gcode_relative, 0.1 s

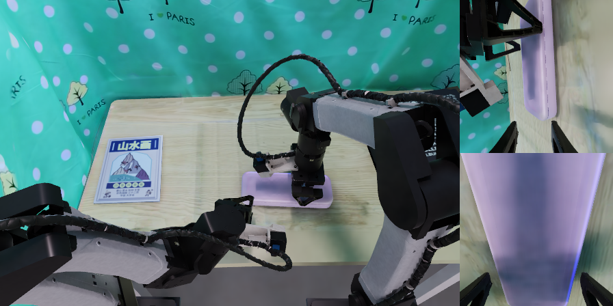R 281 -139 41, -2 -1 -100, 100 -7 -2, 92. L 209 -12 65, 76 -46 -45, -48 7 -88, 37. Camera -132 -2 700, 61 4 -79, 2 -100 -4

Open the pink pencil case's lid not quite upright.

T1 G91 G1 X0.1 Y-0.4 Z-0.5 A0.0 B0.0 C0.0 S93.2
T2 G91 G1 X2.4 Y-1.4 Z-1.1 A0.2 B-0.1 C0.0 S36.2
